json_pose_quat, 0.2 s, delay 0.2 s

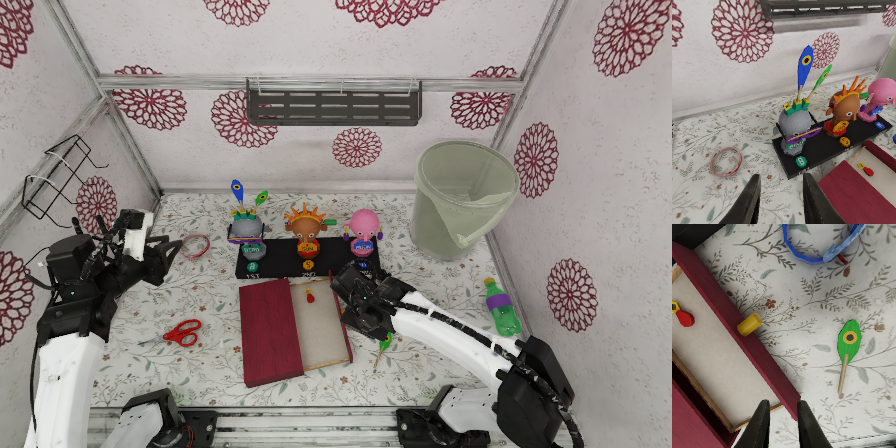R 201 -128 117, 28 7 -96, -39 -90 -18, 20. L 298 286 306, 87 -37 -34, -39 -92 0, 30. Camera -134 -58 887, 64 -1 -77, -1 -100 1
{"right": {"position": [0.201, -0.128, 0.117], "rotation": [0.064, -0.967, 0.211, -0.131], "gripper": 0.020}, "left": {"position": [0.298, 0.286, 0.306], "rotation": [0.116, 0.802, -0.161, 0.563], "gripper": 0.030}}

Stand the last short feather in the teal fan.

{"right": {"position": [0.167, -0.165, 0.085], "rotation": [0.015, -0.974, 0.222, -0.036], "gripper": 0.019}}
